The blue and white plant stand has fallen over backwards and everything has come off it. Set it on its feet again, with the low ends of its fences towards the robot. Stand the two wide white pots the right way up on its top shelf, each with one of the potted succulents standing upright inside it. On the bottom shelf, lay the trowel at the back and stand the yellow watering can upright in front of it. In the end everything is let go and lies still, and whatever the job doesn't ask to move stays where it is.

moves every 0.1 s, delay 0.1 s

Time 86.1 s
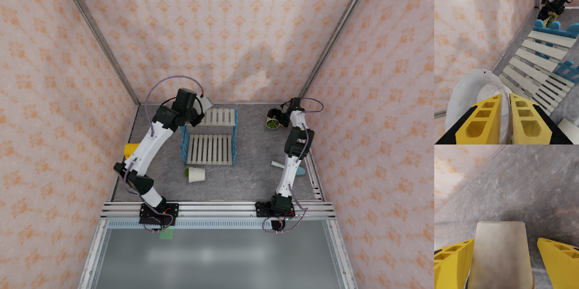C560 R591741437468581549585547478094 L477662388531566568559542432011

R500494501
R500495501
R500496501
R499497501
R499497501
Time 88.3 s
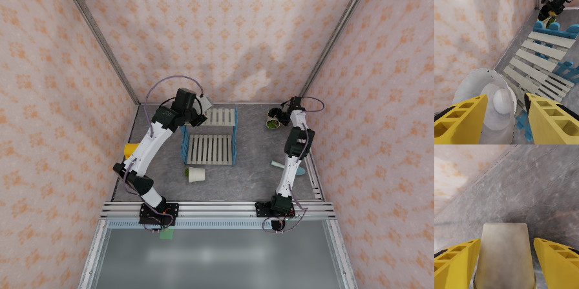C560 R591738438468580550585548479079 L477662388532566568560542432064

R502504498498501500486 L500501500500500500520
R501504498498501499493
R501504498499501499493
R501504498499501499493
R502504498
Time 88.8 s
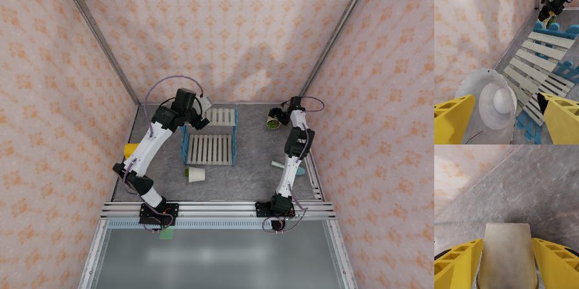C560 R591738438467580551585548480075 L477661388532566569560542432092

R502504498
R501504498
R501504498
R501504498
R501504498
R500504498
R500504498
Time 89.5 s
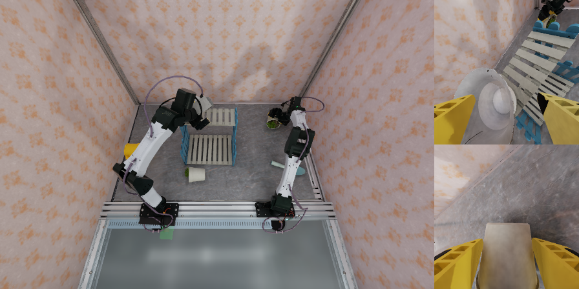C560 R591738438468580551585548479075 L477662388532566568559542432092

R500504499
R501503499
R500503499
R500503499
R500503499
R501503499
R500503499
R500495499 L499495497
R500486499 L498491494
R498466492497501503490 L494479485
R494446486496503507490 L490468477
R489437481497504512490 L488463473
